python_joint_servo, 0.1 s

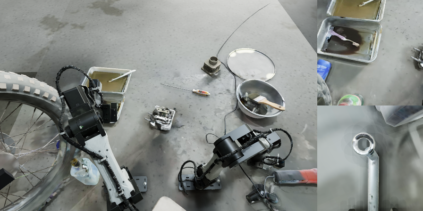R joints -67 94 45 -27 16 47, 76 -470 14, -16 -32 -93, -90 43 0, 34. L joints 29 60 96 -84 16 23, 203 232 371, 70 6 -71, 1 -100 -7, 94. Camera -190 20 968, 56 -1 -83, -3 -100 -1
right.servo_j([-1.165, 1.642, 0.784, -0.469, 0.272, 0.815])
right.gripper.move(0.034)
left.servo_j([0.504, 1.042, 1.675, -1.473, 0.287, 0.408])
left.gripper.move(0.094)

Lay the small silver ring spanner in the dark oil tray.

right.servo_j([-1.166, 1.688, 0.759, -0.415, 0.260, 0.814])
